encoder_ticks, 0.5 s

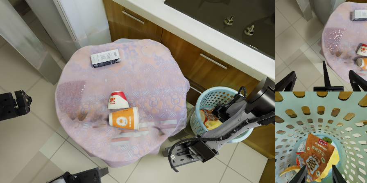R joints -62 123 26 31 2 -7, 132 -510 -129, 16 -38 -91, -83 -55 8, 42. L joints 13 78 97 -84 6 12, 276 294 300, 45 -1 -89, -1 -100 0, 93. Camera 41 -23 806, 33 -9 -94, -26 -97 0
1345,3442,2341,2398,2072,1968,42,2191,2933,3157,1093,2117,2179,93

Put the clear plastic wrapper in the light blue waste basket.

1333,3274,2380,2044,2039,1814,43,2191,2933,3157,1093,2117,2179,93
